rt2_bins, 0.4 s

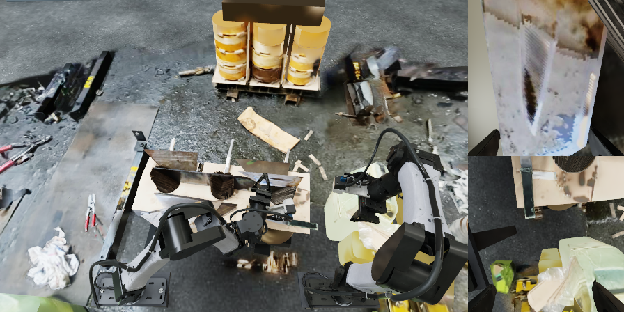R 217 -354 149, 5 30 -95, 97 -22 -2, 91. L 316 -99 103, 96 -26 5, 4 -4 -100, 82. Camera -100 -19 889, 56 3 -83, 1 -100 -3

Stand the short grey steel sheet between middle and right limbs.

0 128 128 128 128 128 128 0 128 127 127 129 128 128 46
